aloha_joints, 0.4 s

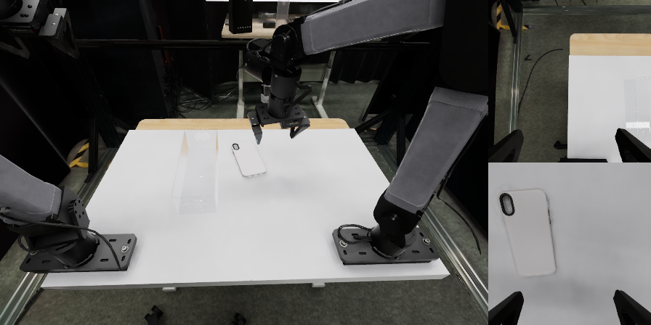R joints 41 97 74 -59 8 30, 263 -106 109, 17 -1 -99, 18 -98 4, 92. L joints 13 76 98 -84 6 12, 271 360 318, 46 1 -89, 0 -100 -1, 92. Camera -204 -3 473, 71 -3 -70, -3 -100 1
[0.234, 1.327, 1.710, -1.472, 0.107, 0.208, 1.00, 0.712, 1.694, 1.288, -1.030, 0.132, 0.517, 1.00]

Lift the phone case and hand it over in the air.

[0.234, 1.327, 1.710, -1.472, 0.107, 0.208, 1.00, 0.774, 1.957, 1.399, -0.925, 0.014, 0.537, 1.00]
